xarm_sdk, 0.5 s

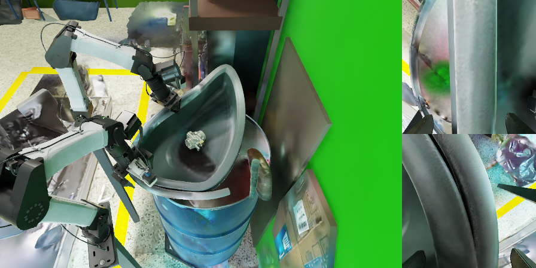R 169 -118 145, 23 -14 -96, -86 -50 -13, 83. L 358 150 153, 32 2 -95, 43 -89 13, 71. Camera 209 -574 858, 23 60 -77, 93 -36 0
right.set_servo_cartesian([169.5, -117.9, 144.5, -172.1, -13.7, -61.6])
right.set_gripper_position(767)
left.set_servo_cartesian([357.6, 149.8, 153.5, 172.1, -17.0, 28.3])
left.set_gripper_position(651)

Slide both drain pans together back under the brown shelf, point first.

right.set_servo_cartesian([171.6, -122.0, 138.2, -172.9, -13.8, -60.9])
right.set_gripper_position(627)
left.set_servo_cartesian([359.9, 152.9, 146.4, 172.1, -16.8, 28.1])
left.set_gripper_position(507)
